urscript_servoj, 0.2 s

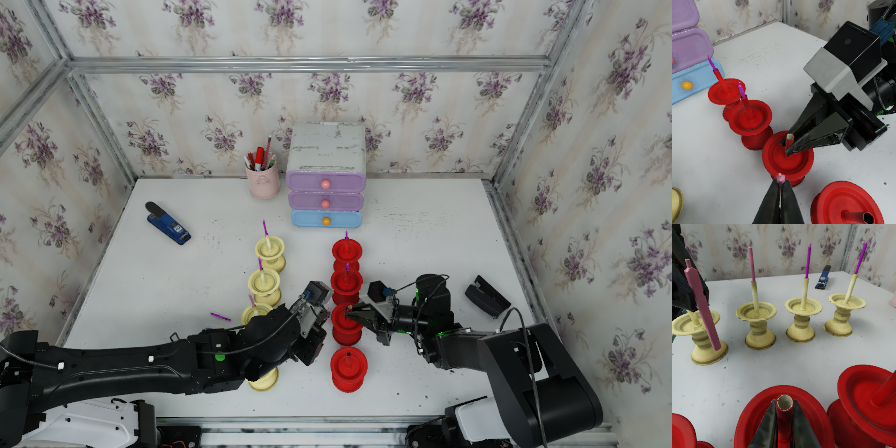R joints 15 81 15 39 -57 -22, 236 -96 103, 26 93 -25, 96 -26 0, 11. L joints -71 74 44 2 -24 -13, 193 -39 173, 65 -61 -46, -68 -73 0, 4. Camera -139 -54 861, 63 -1 -77, -1 -100 1
servoj([0.2550, 1.4114, 0.2635, 0.6796, -0.9967, -0.3918]) # right
rq_move(226) # right
servoj([-1.2342, 1.2938, 0.7724, 0.0382, -0.4269, -0.2272]) # left
rq_move(245) # left

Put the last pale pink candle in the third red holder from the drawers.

rq_move(242) # right
servoj([-1.2278, 1.2888, 0.7522, 0.1592, -0.4002, -0.1583]) # left
rq_move(254) # left
